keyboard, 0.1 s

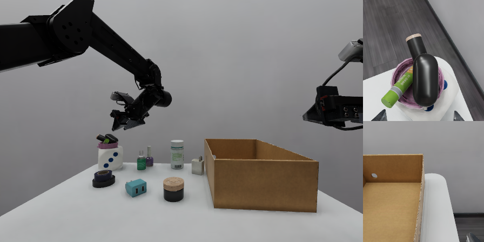R 281 4 276, 0 24 97, 100 4 -1, 83. L -224 39 547, -72 61 33, 43 1 91, 46. Camera 194, 0 3 100, 100 1 0

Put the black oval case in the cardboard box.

L> a10 f6 w5
